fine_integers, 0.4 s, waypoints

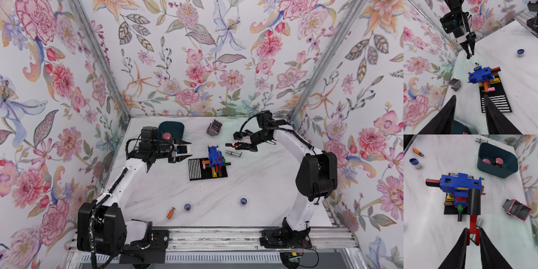R 381 -117 170, 10 69 -72, 98 8 21, 21. L 307 121 248, 33 -88 -35, -83 -8 -56, 49. Camera -124 71 882, 63 -1 -77, 0 -100 1
38051,-11718,17034,-16795,-19765,-8834,2080,30733,12149,24844,14109,-18789,15553,4889

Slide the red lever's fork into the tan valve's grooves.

34588,-7971,21192,-13528,-20226,-10342,0,30676,8416,26875,10366,-20412,16676,4958
